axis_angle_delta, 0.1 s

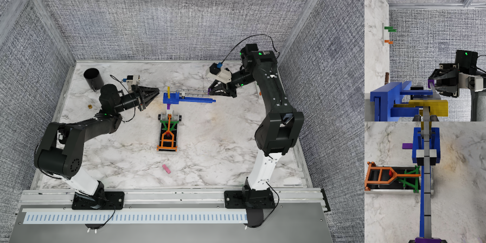R 372 -148 241, 3 77 -64, 100 -4 0, 19. L 380 71 224, 42 -91 -1, -1 -2 100, 8. Camera -144 -15 923, 48 -2 -87, -1 -100 2

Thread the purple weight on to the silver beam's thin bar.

right position: 0.1 0.4 0.0; rotation: 0.76 0.65 0.02 0.3; gripper: 0.0
left position: 0.0 0.0 0.0; rotation: -0.50 -0.86 -0.08 0.1; gripper: 0.8
